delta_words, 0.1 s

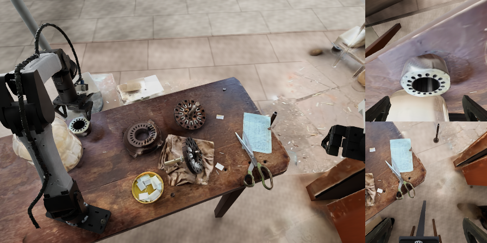R 384 462 231, 10 90 43, 96 2 -27, 93. L -413 701 489, -3 97 -24, 99 0 -13, 93. Camera 772, 0 83 55, 100 0 0

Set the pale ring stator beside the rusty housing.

L right 1 up 1 near 2 tipnear 1
